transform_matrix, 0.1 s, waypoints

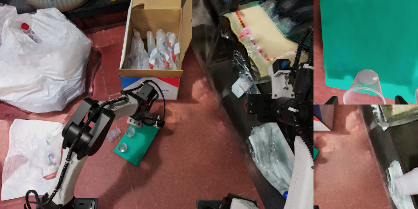R 272 -324 466, 50 -1 -87, 1 -100 1, 94. L 376 45 51, 11 0 -99, -93 36 -11, 56. Camera 17 -36 1055, 39 1 -92, 1 -100 0
right matrix: 0.867 0.014 0.498 0.272 0.019 -1.000 -0.005 -0.324 0.498 0.014 -0.867 0.466; gripper: 0.094
left matrix: -0.358 -0.927 0.114 0.376 -0.933 0.360 -0.004 0.045 -0.037 -0.108 -0.993 0.051; gripper: 0.056

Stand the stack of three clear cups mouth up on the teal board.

right matrix: 0.867 0.015 0.499 0.272 0.019 -1.000 -0.005 -0.324 0.498 0.014 -0.867 0.467
left matrix: -0.360 -0.928 0.099 0.372 -0.932 0.362 0.005 0.049 -0.041 -0.090 -0.995 0.050
